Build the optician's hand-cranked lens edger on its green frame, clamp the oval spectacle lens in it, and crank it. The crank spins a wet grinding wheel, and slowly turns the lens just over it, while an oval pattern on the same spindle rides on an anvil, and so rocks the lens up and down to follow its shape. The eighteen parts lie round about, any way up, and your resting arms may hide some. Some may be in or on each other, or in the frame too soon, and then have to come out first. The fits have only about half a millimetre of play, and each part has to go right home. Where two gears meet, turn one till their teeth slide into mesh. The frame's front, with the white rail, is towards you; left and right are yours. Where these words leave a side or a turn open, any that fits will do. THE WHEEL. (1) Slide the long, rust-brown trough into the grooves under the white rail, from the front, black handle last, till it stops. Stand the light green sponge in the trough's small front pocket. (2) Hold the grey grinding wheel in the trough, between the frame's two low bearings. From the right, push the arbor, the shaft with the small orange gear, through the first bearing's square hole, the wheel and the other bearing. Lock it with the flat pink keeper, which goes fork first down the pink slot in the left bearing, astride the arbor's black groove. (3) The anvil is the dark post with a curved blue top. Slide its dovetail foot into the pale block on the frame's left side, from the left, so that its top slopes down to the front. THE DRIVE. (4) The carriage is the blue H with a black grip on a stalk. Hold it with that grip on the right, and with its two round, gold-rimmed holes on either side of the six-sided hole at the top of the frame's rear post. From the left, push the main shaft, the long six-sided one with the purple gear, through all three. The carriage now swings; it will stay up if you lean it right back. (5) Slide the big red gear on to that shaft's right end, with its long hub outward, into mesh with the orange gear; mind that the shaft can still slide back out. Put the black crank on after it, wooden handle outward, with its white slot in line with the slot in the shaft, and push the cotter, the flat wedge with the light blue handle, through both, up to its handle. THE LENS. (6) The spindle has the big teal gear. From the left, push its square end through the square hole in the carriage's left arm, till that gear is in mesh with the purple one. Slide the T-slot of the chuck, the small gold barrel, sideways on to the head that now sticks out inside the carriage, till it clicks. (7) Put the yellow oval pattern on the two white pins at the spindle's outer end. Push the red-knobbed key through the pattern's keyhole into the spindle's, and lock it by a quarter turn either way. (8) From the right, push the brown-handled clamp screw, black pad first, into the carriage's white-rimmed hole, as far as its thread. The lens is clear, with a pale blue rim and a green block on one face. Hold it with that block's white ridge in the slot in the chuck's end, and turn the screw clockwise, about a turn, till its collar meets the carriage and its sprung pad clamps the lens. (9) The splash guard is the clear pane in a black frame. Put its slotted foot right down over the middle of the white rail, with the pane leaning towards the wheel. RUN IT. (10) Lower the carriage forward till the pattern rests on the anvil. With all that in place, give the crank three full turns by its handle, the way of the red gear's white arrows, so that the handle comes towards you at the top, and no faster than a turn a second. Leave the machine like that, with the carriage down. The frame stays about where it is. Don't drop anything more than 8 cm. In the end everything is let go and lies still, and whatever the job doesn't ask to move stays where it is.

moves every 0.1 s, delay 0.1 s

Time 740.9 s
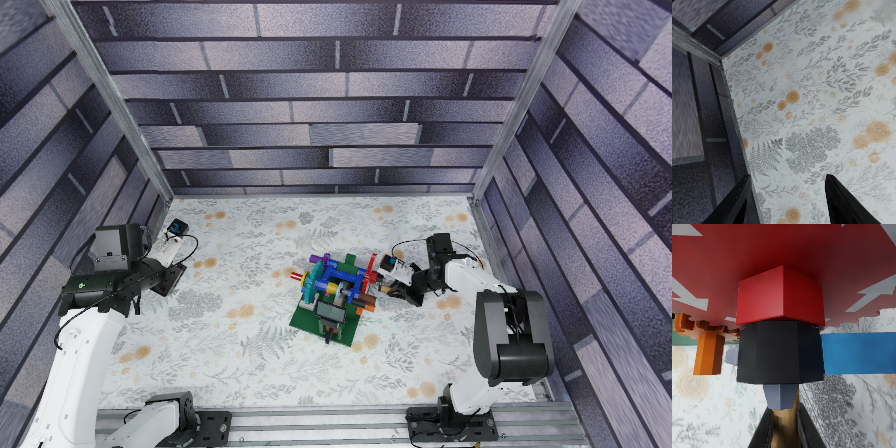C551 R540708361440577519537505593018 L409662356489575565585541468056

R505501512504497497490
R504501511503497497490
R504500510502498498490
R504501509502498498490
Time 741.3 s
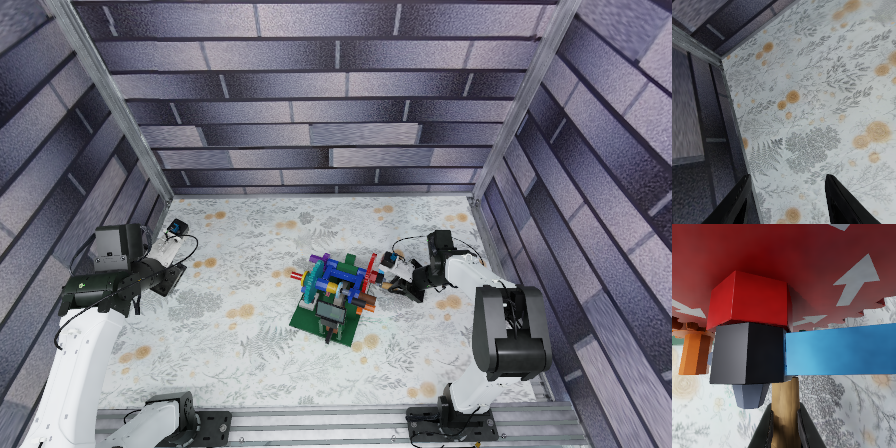C551 R541708364440577520536504593018 L409662356489575565585541468056

R504500509502498498490
R504500508501498498490
R503500508501498498490
R503499508501497498490
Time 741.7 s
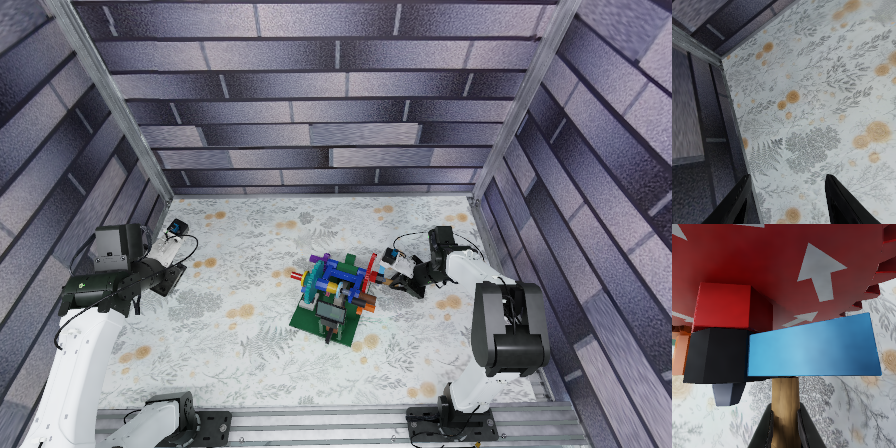C551 R542706366440577521536503593018 L409662356489575565585541468056

R503499507500498498490
R503500505
R503501505
R503501505
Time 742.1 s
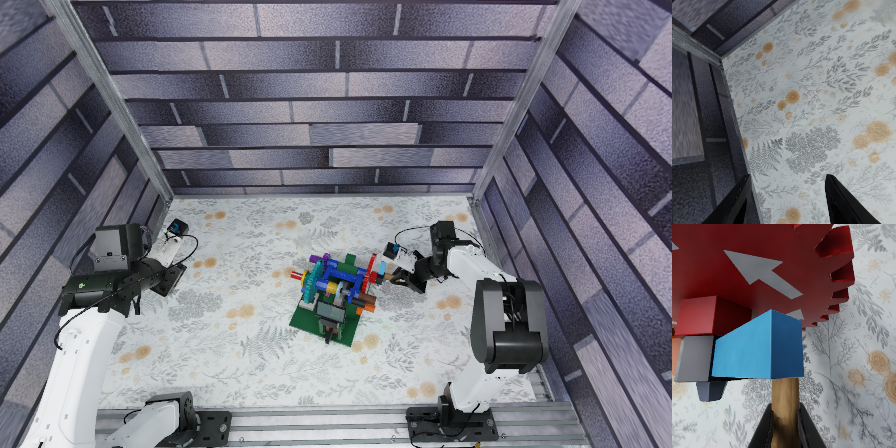C551 R542704368440577521536502593018 L409662356489575565585541468056

R503501505
R503499506501497498490
R503498506501497498490
R503499506501498498490
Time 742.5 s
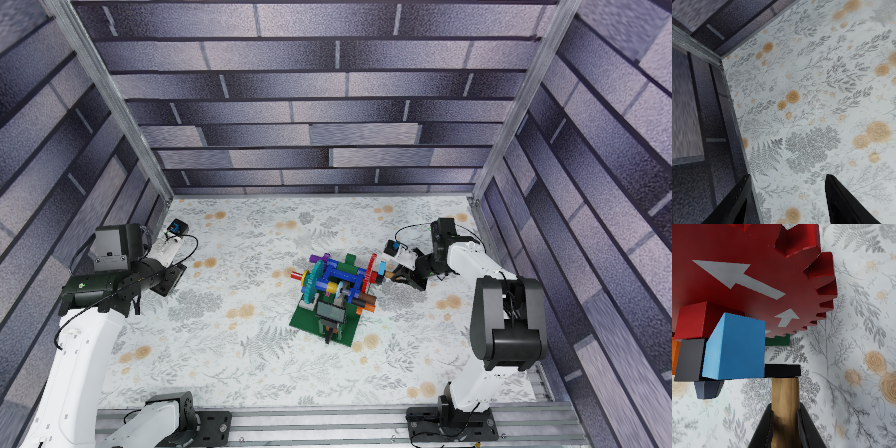C551 R543703369440578520536503593018 L409662356489575565585541468056

R503498505
R503498505
R503499505
R503498505
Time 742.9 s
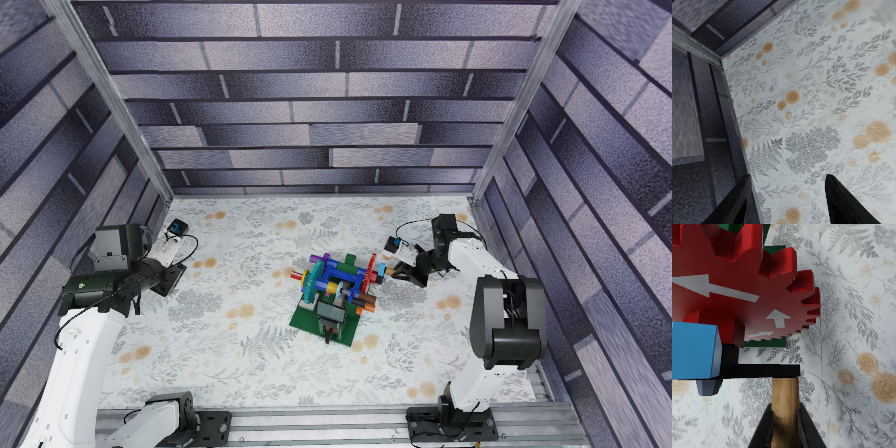C551 R543701371440578520536503593018 L409662356489575565585541468056

R503498504
R503498504
R503497504
R503497504
